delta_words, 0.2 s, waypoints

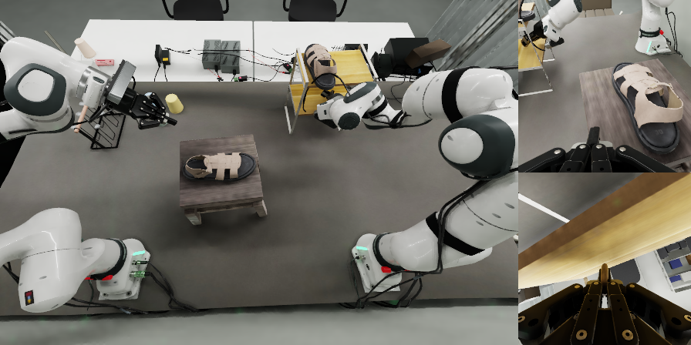R 367 745 741, 12 50 85, -89 -32 32, 5. L -267 533 405, 78 62 -7, -9 0 -100, 1. Camera 932, 2 92 40, 100 -2 0

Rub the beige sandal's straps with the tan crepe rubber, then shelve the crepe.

R open 13 L right 0 close 1
